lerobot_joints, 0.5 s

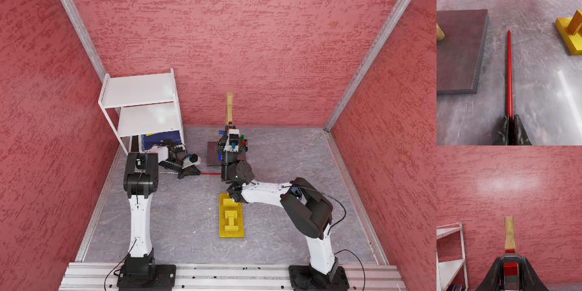R joints 50 118 73 79 47 -21, 426 12 335, 92 -3 39, -1 -100 -7, 24. L joints -1 139 96 -47 58 90, 437 154 13, -1 -85 -53, -100 2 -1, 6. Camera -116 57 901, 63 0 -77, 1 -100 1
{"right_j1.pos": 50.0, "right_j2.pos": 117.8, "right_j3.pos": 72.8, "right_j4.pos": 78.9, "right_j5.pos": 46.6, "right_j6.pos": -21.3, "right_grip.pos": 26, "left_j1.pos": -1.3, "left_j2.pos": 138.7, "left_j3.pos": 95.8, "left_j4.pos": -46.5, "left_j5.pos": 57.8, "left_j6.pos": 90.3, "left_grip.pos": 7}

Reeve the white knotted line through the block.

{"right_j1.pos": 50.0, "right_j2.pos": 117.8, "right_j3.pos": 72.9, "right_j4.pos": 78.9, "right_j5.pos": 46.6, "right_j6.pos": -21.3, "right_grip.pos": 39, "left_j1.pos": 2.3, "left_j2.pos": 134.1, "left_j3.pos": 100.2, "left_j4.pos": -61.4, "left_j5.pos": 57.6, "left_j6.pos": 96.7, "left_grip.pos": 0}
